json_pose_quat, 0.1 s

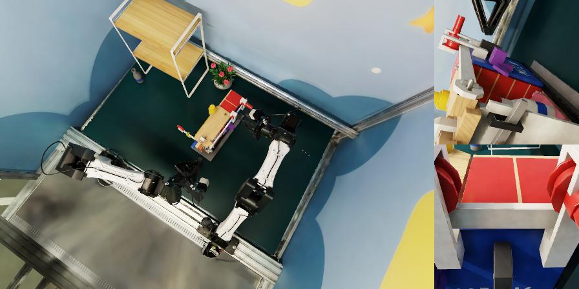R 503 -137 170, 9 94 -34, 100 -8 2, 29. L 233 -67 181, 95 -23 -21, -29 -40 -87, 17. Camera 183 -180 1007, 18 11 -98, 53 -84 1
{"right": {"position": [0.503, -0.137, 0.170], "rotation": [0.383, -0.597, -0.559, -0.430], "gripper": 0.029}, "left": {"position": [0.233, -0.067, 0.181], "rotation": [0.261, -0.614, 0.480, -0.570], "gripper": 0.017}}

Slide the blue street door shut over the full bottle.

{"right": {"position": [0.502, -0.133, 0.158], "rotation": [0.395, -0.599, -0.558, -0.418]}}
